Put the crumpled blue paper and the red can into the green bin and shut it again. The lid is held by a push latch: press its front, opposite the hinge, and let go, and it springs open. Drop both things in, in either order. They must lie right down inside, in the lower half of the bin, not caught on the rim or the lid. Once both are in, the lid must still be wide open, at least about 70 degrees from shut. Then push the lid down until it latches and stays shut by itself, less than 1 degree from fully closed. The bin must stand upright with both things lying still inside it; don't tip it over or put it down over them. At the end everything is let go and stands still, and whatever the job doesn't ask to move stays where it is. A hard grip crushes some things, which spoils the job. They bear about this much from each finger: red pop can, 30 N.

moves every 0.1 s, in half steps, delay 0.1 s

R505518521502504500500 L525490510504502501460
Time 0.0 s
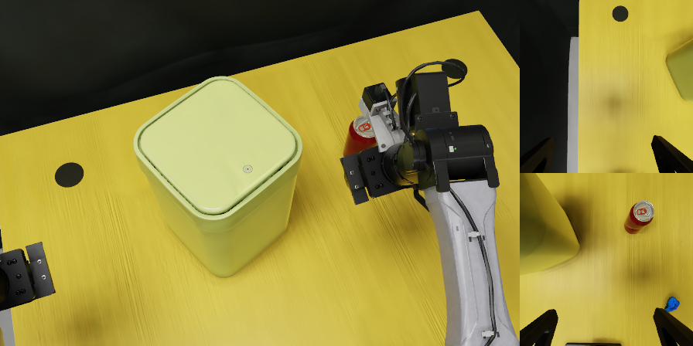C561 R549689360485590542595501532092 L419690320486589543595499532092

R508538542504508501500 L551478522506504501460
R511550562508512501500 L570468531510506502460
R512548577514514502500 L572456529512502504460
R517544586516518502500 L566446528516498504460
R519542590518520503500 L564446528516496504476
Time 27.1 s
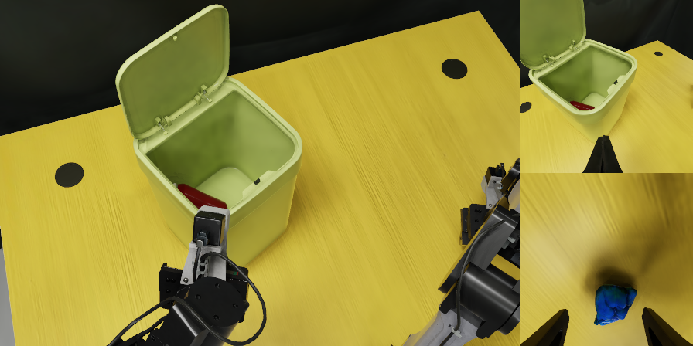C561 R609753356499600506599502485071 L493673325516542589598501482000

R505534493
R505534493
R505528493
R505522493502504500495
R503516492502504500495
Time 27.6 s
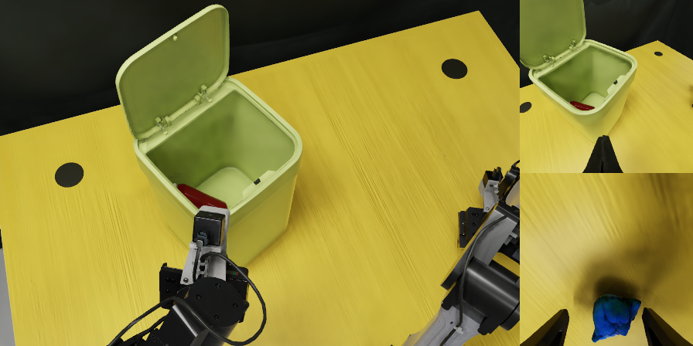C561 R609757357499600506599502485070 L493673325516542589598501482000

R503514490500504500493
R502514490500502500493
R502514490500502500493
R501512492500502500493
R503506496500502500493
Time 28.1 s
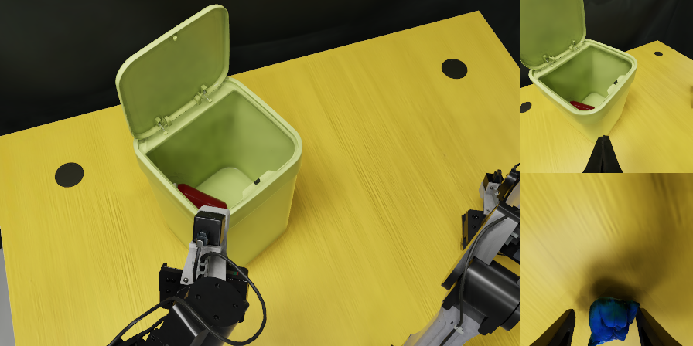C561 R609758356499600506599502484057 L493673325516542589598501482000

R502502500500500498493
R500502500500500500493
R500502500500500500493
R498500498500500500493
R498500498500500500493
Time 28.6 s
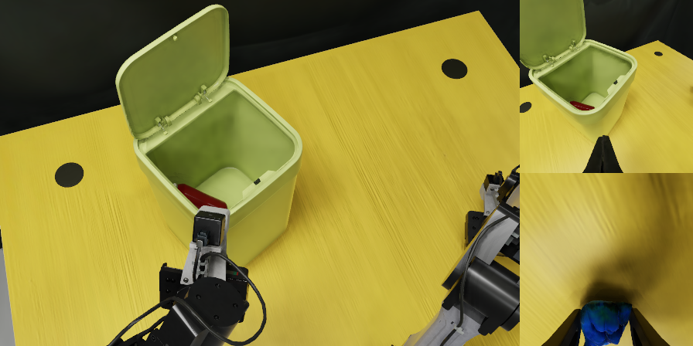C561 R610759356500600507599502484044 L493673325516542589598501482000

R498500498500500500493
R500498500500500500493
R500498500500500500493
R500498500500500500493
R500498500500500500493
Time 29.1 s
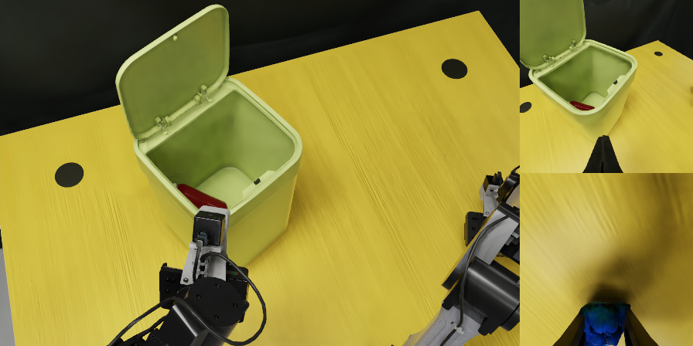C561 R609759355499600506599502484033 L493673325516542589598501482000

R500498500500500500495
R502498500500500500495
R502498502500500500507
hold
hold
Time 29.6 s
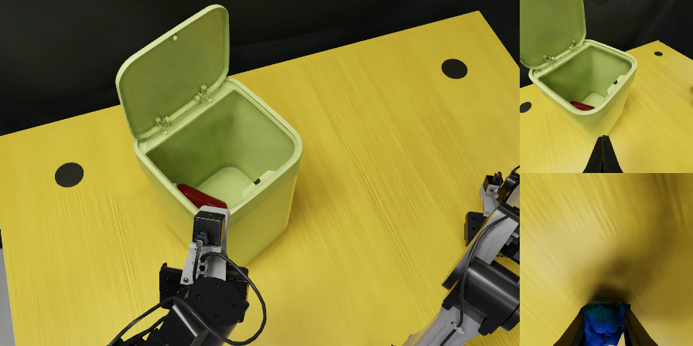C561 R609759355499600506599502484033 L493673325516542589598501482000

hold
hold
hold
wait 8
R496470499504496501500 L479488517506504499500
R494440499508492501500 L458476536511508496500
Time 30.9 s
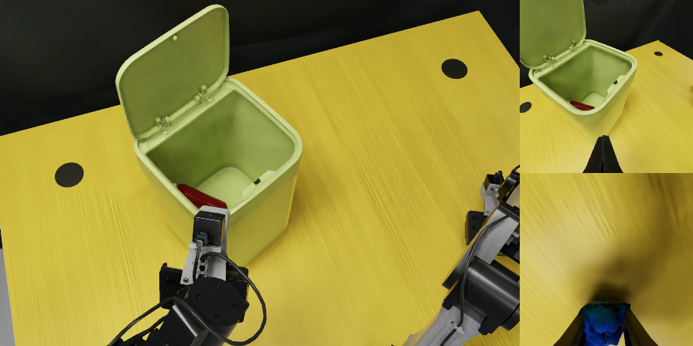C561 R610759356500600507599501484033 L493673325516543589598501481000

R492436497508490503500 L458472536513508496500
R481418495512486504500 L466458537519516493500
R467406493514482504500 L474450540524524491500
R455398491514480504500 L464450553526524492500
R459414492512482504500 L479450541523524493500
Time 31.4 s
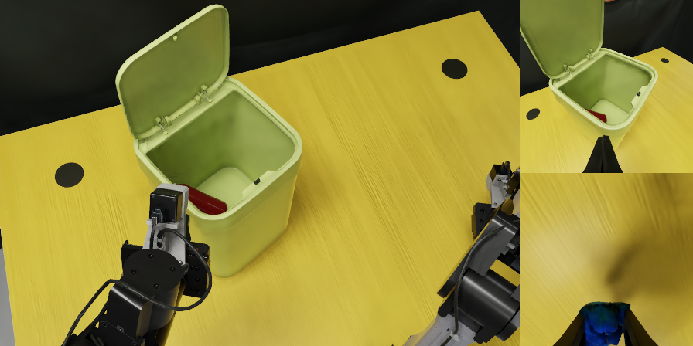C561 R610749357498599511599503487033 L479670334516539591598500483000

R445422491511480506500 L488446539525530494500
R431430489511480508500 L483444542527530494500
R417424489511478506500 L465442553529528492500
R426430495512478504500 L483450546525526494500
R424432494514480504500 L489448545527528496500
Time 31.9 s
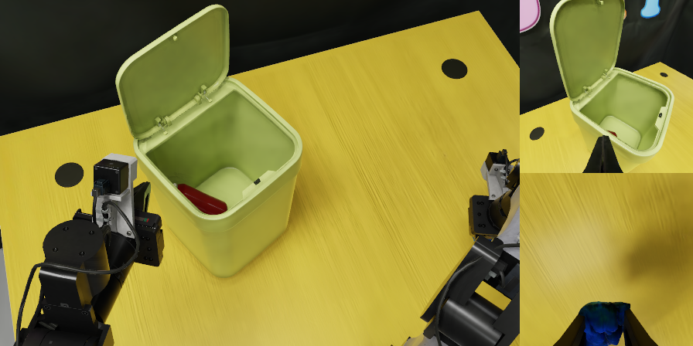C561 R602736356496598517600505494033 L468665343523529593597497477000

R422436492513480506500 L483440548529528496500
R410432490513480506500 L463432555531526497500
R422440492511482506500 L475432545531522499500
R423440490511484506500 L479426541533524499500
R423440490513486506500 L477422543533524499500
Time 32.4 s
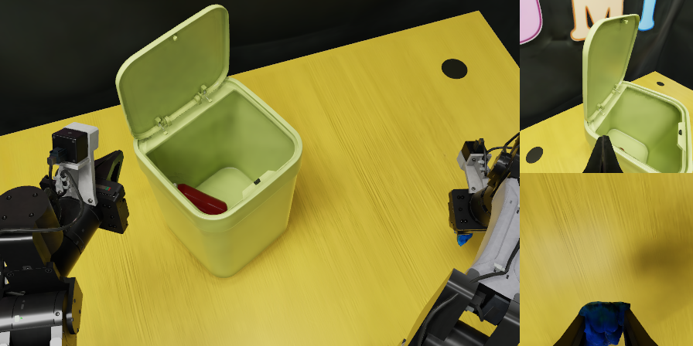C561 R590726355493597523600506505033 L459662353532522592595494469000

R413434489513484506500 L459420554533520499500
R425440488513488506500 L469434544526518500500
R425438488513488506500 L473442542524518502500
R423440486513488506500 L471442546524516502500
R413434487513486506500 L461440557524514500500
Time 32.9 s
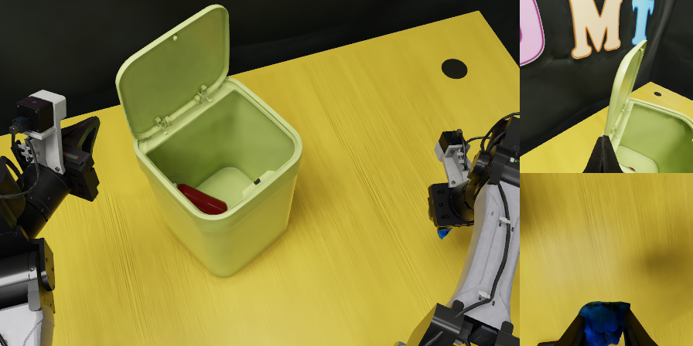C561 R579716355489595528599507514033 L451656363539512591592495462000

R427442487513488506500 L469452546518512499500
R429442485513490506500 L488460537516510500500
R428442483511490508500 L507460531514510500500
R416434483513486508500 L515458537514508500500
R432444483513490506500 L513466532512506500500
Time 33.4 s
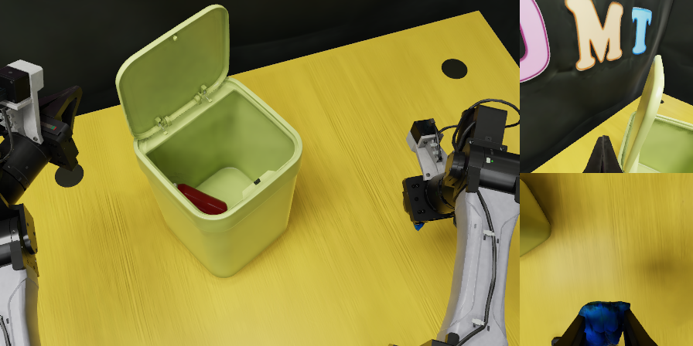C561 R566707355485593532597508522033 L445652372542506591591497458000

R432444481513490506500 L521476532510506500500
R430442481513490506500 L527480533508504501500
R422434482513488506500 L533478535508502501500
R440446483514492504500 L523478532508500501500
R446448482512494504500 L517482531508496501500
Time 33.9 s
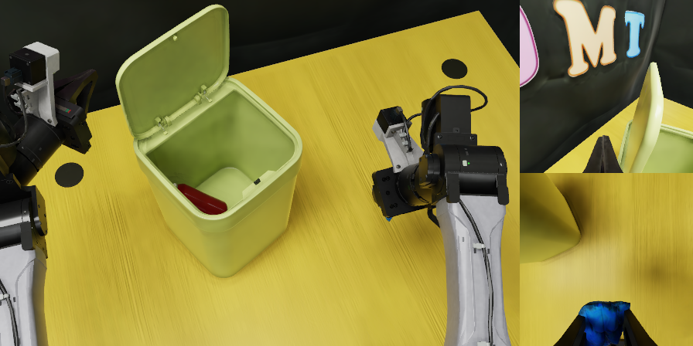C561 R552696354478590537594510532032 L451650377546505589589497454000

R442446481512494504500 L517484537506494501500
R432436483516490502500 L522482540506496501500
R447450488512494502500 L517484535506496501500
R450460494510496502500 L504488525506494499500
R445464500510496500500 L496490516504494499500
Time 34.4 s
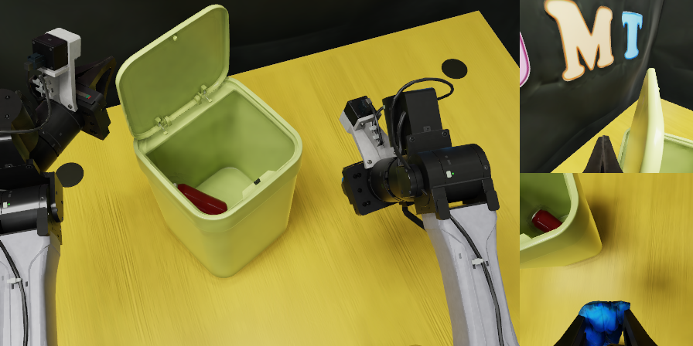C561 R539686352472587541591510540032 L456650381547504588589498454000

R431458504512492500500 L494488513506496499500
R447462504512494502500 L496488512506496499500
R448466512514496502500 L496488512
R441472517514494502500 L496488512
R423468525518490503500 L498490512
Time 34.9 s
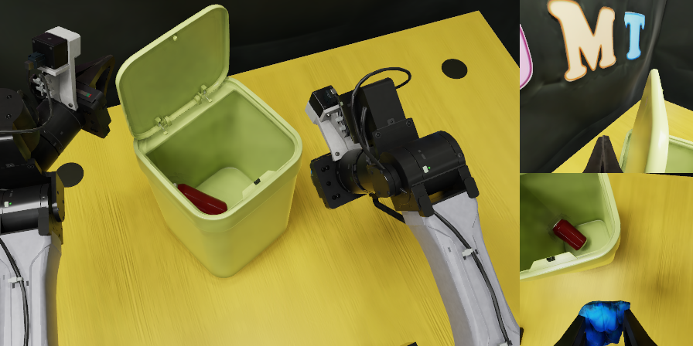C561 R527680353469585542588509547032 L455649382545504589589498455000

R439470527518494503500 L499492508
R438472537521494505500 L499492504
R431472544525494508500 L500490500
R415470552527490510500 L500490498
R428470548525492510500 L502496498
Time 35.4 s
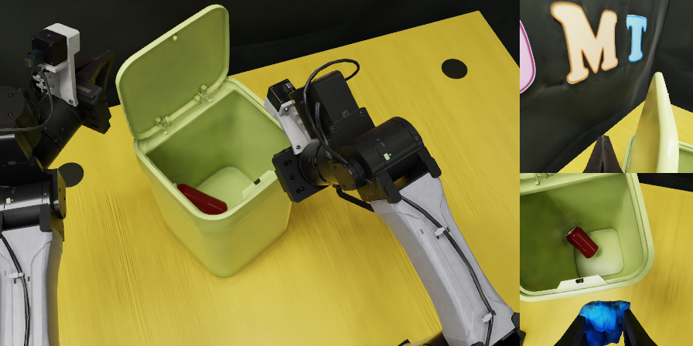C561 R514680356466584542584507554032 L455649383544502590590499456000

R429474554525492510500
R429476554527492510500
R423476553527490510500
R428476550527490510500
R447472540525492510500
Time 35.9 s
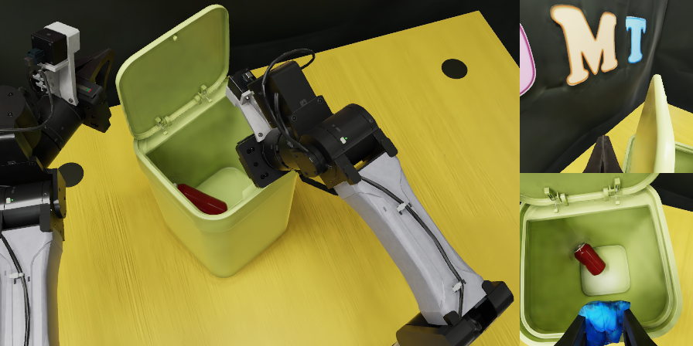C561 R501682364462581544580505559032 L455648383544501590590499456000

R454468533525492510500
R459468532523492510500
R455470530523492508500
R457474528521492507500
R460474524521490507500
